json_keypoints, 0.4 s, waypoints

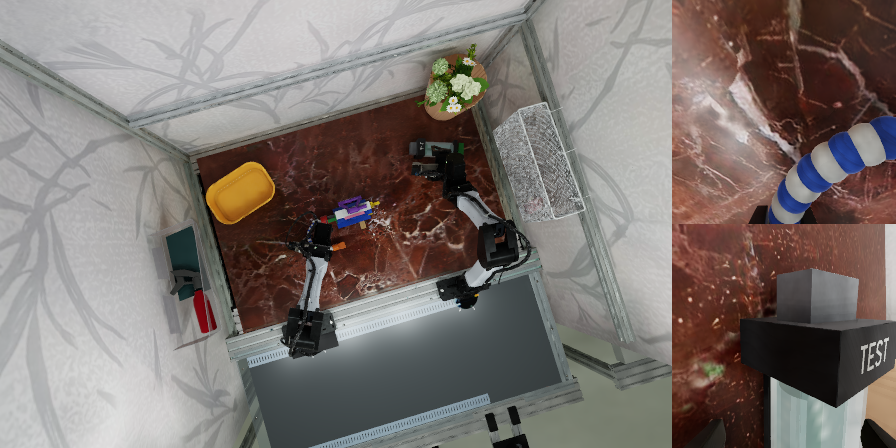R 498 -321 46, 71 4 -70, 69 -21 69, 74. L 272 184 37, 4 2 -100, 90 -44 2, 15. Camera 285 116 1378, 5 -1 -100, -27 -96 0
{"right": {"points": [412.0, -325.8, 130.1, 464.9, -310.8, 13.5, 530.2, -330.7, 78.8]}, "left": {"points": [268.0, 181.9, 156.9, 287.8, 176.4, 37.4, 256.5, 191.8, 36.6]}}

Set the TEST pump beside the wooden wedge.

{"right": {"points": [429.4, -326.1, 128.3, 485.7, -311.7, 13.1, 549.1, -332.1, 80.5]}, "left": {"points": [268.2, 182.0, 157.0, 281.3, 180.1, 37.3, 263.3, 188.9, 36.8]}}
